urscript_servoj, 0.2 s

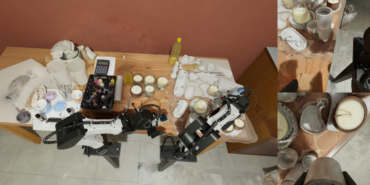R joints -52 76 60 -63 0 -2, 156 -423 133, 11 -15 -98, -76 -64 1, 50. L joints -67 69 29 8 8 5, 118 -113 130, 20 -82 -53, -97 -24 0, 77. Camera -191 6 968, 52 2 -85, 6 -100 1
servoj([-0.9049, 1.3277, 1.0492, -1.0990, 0.0073, -0.0434]) # right
rq_move(118) # right
servoj([-1.1627, 1.1979, 0.4983, 0.1334, 0.1383, 0.0800]) # left
rq_move(46) # left

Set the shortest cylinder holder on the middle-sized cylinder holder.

servoj([-0.7142, 1.2143, 1.1855, -1.3993, 0.0305, 0.1606]) # right
rq_move(133) # right
servoj([-1.1644, 1.1980, 0.5008, 0.1337, 0.1345, 0.0775]) # left
rq_move(44) # left
